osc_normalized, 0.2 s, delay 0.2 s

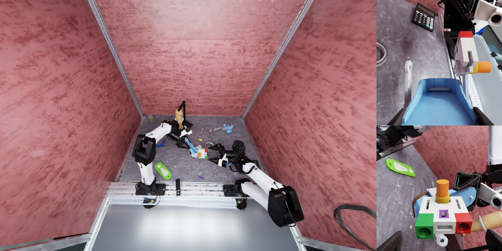R 184 -103 201, 7 99 -12, 53 7 85, 87. L 255 42 191, -38 -84 -39, -84 13 53, 68. Camera -130 52 873, 64 0 -77, 1 -100 1

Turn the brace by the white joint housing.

[-0.004, 0.066, -0.005, 0.001, -0.003, 0.005, -0.87, 0.000, 0.000, 0.000, 0.000, 0.000, 0.000, 0.42]
